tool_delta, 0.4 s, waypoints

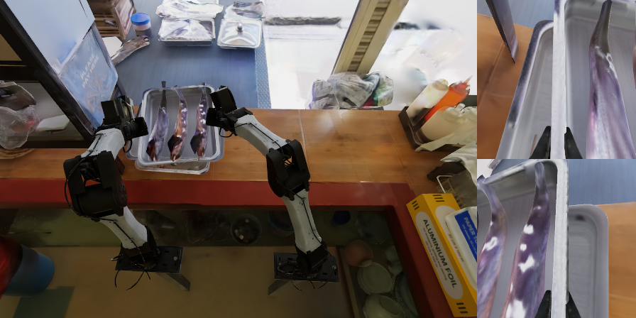R -76 755 682, -35 68 64, 93 35 14, 13. L -352 758 633, 7 69 72, 97 -22 12, 13. Camera 898, 2 84 54, 100 -3 0

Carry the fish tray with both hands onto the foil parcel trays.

R483513504493495504487 L489500514498500500487
